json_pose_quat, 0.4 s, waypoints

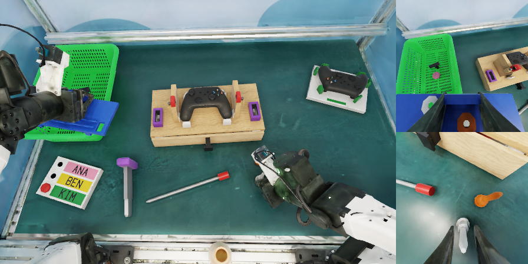R 208 -144 29, 46 33 -83, 59 -81 0, 33. L 343 317 246, 73 -14 -67, -19 -98 0, 52. Camera 2 6 708, 47 5 -88, 2 -100 -5
{"right": {"position": [0.208, -0.144, 0.029], "rotation": [0.091, -0.909, -0.295, -0.281], "gripper": 0.033}, "left": {"position": [0.343, 0.317, 0.246], "rotation": [0.039, 0.910, -0.085, 0.403], "gripper": 0.052}}

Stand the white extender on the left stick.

{"right": {"position": [0.210, -0.143, 0.031], "rotation": [0.091, -0.907, -0.295, -0.285], "gripper": 0.021}, "left": {"rotation": [0.040, 0.910, -0.085, 0.404], "gripper": 0.049}}
